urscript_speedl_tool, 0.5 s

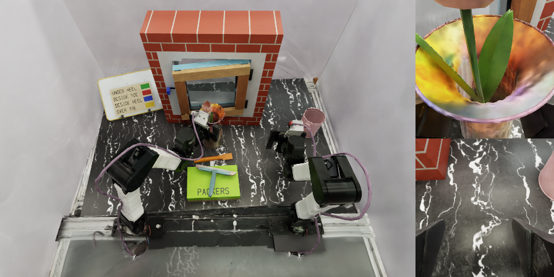R 295 903 545, 3 34 94, 99 8 -6, 89. L -8 814 580, 55 0 84, 84 0 -55, 72. Camera 964, -3 85 52, 100 4 0

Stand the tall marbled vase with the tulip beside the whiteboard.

speedl(in_tool([-0.010, -0.113, -0.080, -0.07, -0.32, 0.03]), a=5) # right
rq_move(124) # right
speedl(in_tool([0.054, 0.000, -0.036, 0.03, -0.01, 0.00]), a=5) # left
rq_move(167) # left
